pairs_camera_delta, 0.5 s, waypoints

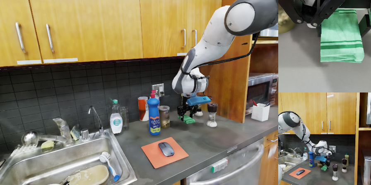R 317 176 899, 2 94 33, 96 -11 25, 62. Camera 441, -8 -97 -21

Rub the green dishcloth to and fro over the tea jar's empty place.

position x=+3 y=+28 z=+69 rotation rx=+0.9 ry=+12.7 rz=+1.5 grip=-40
